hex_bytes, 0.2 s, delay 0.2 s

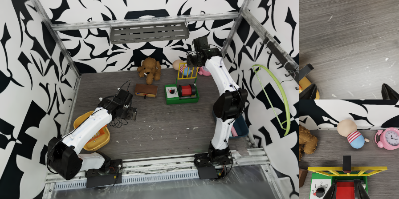R 243 664 713, -6 77 64, 100 1 7, 26. L -145 769 421, 6 91 41, 99 0 -15, 85. Camera 940, -2 83 56, 100 2 0

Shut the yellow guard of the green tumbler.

80880080080681080AB4F800800800800800800001
